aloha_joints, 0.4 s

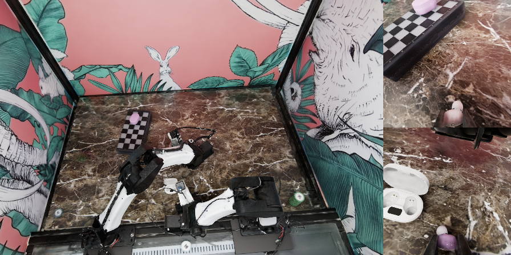R joints 89 105 48 -25 54 65, 138 -8 38, 81 8 -58, 23 -95 20, 19. L joints -53 131 91 -53 -59 -83, 353 52 48, 67 51 -53, 51 -84 -17, 19. Camera -166 -9 986, 56 -4 -83, -7 -100 -1
[-0.930, 2.289, 1.580, -0.920, -1.024, -1.450, 0.20, 1.550, 1.828, 0.837, -0.435, 0.944, 1.140, 0.21]

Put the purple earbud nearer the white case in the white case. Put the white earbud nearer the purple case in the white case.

[-0.862, 2.049, 1.418, -0.804, -0.829, -0.933, 0.16, 1.474, 1.818, 1.067, -0.732, 0.757, 0.823, 0.16]
